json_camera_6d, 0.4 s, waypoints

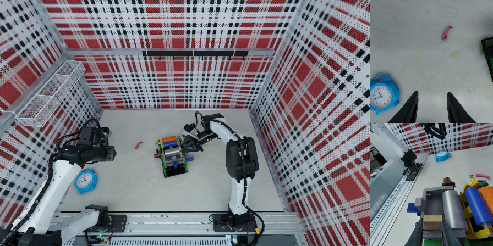R -10 127 794, -88 47 5, -25 -54 80, 23. L -355 144 762, 1 17 99, 100 0 -1, 37. Camera 879, 0 -65 -76
{"right": {"position": [-0.010, 0.127, 0.794], "rotation": [-0.407, -0.693, -0.595, -0.248, -0.543, 0.802], "gripper": 0.023}, "left": {"position": [-0.355, 0.144, 0.762], "rotation": [0.001, -0.985, 0.172, 1.000, 0.000, -0.006], "gripper": 0.037}}

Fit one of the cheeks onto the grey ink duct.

{"right": {"position": [-0.005, 0.130, 0.799], "rotation": [-0.399, -0.698, -0.594, -0.244, -0.544, 0.803], "gripper": 0.000}, "left": {"position": [-0.354, 0.144, 0.762], "rotation": [0.001, -0.985, 0.172, 1.000, 0.000, -0.006], "gripper": 0.038}}
